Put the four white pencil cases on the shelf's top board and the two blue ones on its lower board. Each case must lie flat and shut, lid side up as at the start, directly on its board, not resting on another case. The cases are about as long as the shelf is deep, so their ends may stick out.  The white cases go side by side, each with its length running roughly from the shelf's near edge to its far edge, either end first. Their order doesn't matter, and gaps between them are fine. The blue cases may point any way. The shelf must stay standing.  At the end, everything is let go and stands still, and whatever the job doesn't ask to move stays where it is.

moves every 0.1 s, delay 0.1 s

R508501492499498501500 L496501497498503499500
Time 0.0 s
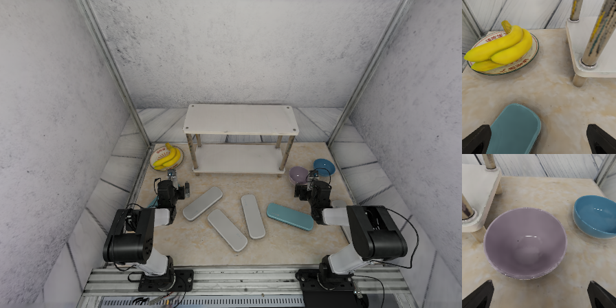C549 R597707386510549586599493492094 L435704385493546588600505505094

R515501485497496501500 L492502494496505499500
R523501475496494502500 L486504489494509499500
R524499472496492502500 L486502487493512499500
R521501469496490502500 L487503485492515499500
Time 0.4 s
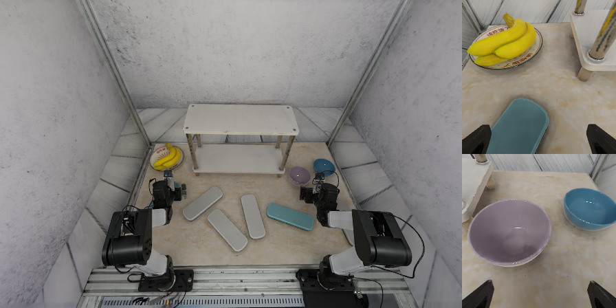C549 R606707380509551585600495492094 L429706382496551586600504502094

R517505468495488502500 L490503484491517499500
R515507466494488503500 L491501485492519499500
R514507466495487503500 L492500485493519499500
R512507465495487503500 L494501484493519499500
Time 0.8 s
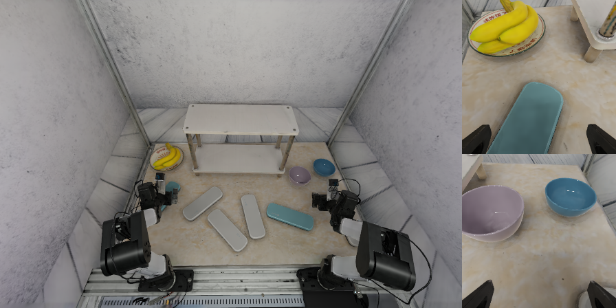C549 R616707370505554584600496496094 L422707377506558581600502491094

R511508464496487504500 L495501484494519499500
R508507464497488504500 L496500484495518499500
R508506464498488504500 L496501484495518499500
R507504465499489504500 L497503484496517499500
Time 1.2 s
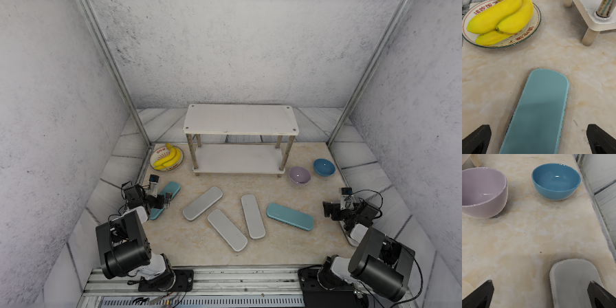C549 R625709359501557582600498500094 L417708372516563576598502479094

R507503465500489503500 L497504484496516498500
R508499468502490502500 L498505485496514498500
R509496470504490502500 L498503486497514498500
R507496473505491502500 L499502487498513498500
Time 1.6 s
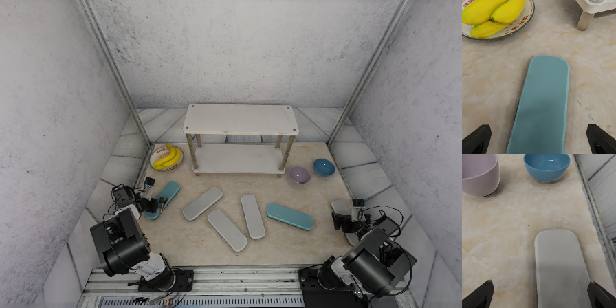C549 R633711347499558581600499501094 L414709368523566572595501469094

R505497475505492503500 L498501487498512498500
R497496486505492502500 L502500490499510498500
R497495488505493502500 L502500492499509497500
R498494488505495502500 L502500492499508497500
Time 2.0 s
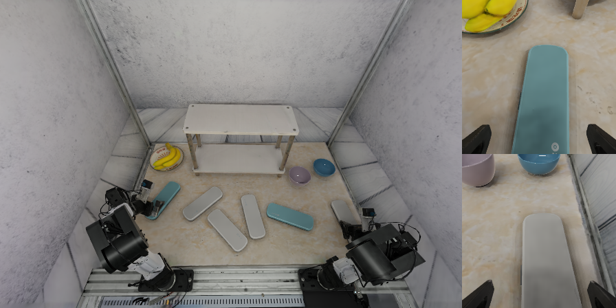C549 R636712340497556582600499504094 L412710365527567569592502462094

R500494489505497503500 L501499494499507497500
R500494491505497503500 L501499494500506497500
R498494493505497504500 L502498494500506496500
R499494493505498504500 L501499494500506496500
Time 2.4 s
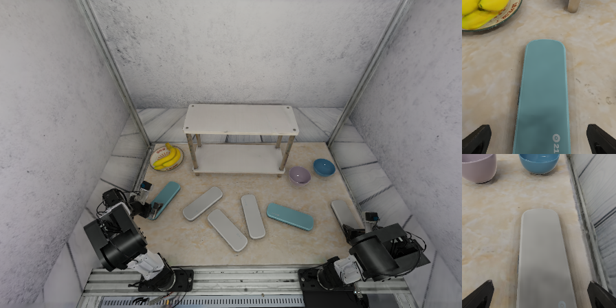C549 R639712335498555583600498504094 L410710363529568567591502458094

R498494495505498504500 L502498496500505496500
R497494496505498504500 L502497497500505496500
R498494496505498504500 L503497496500505496500
R499493495505499504500 L502498496501505496500
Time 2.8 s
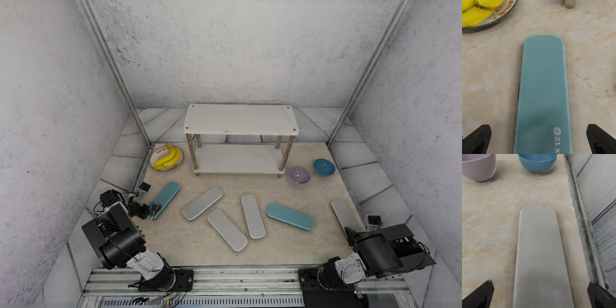C549 R640712333498554584600498504094 L409711362531569565589502455094

R499493495505499504500 L502498496501504496500
R497493498504499504500 L503498497501504495500
R495493500504498504500 L504497499501503495500
R494493502504498504500 L504496500501502495500
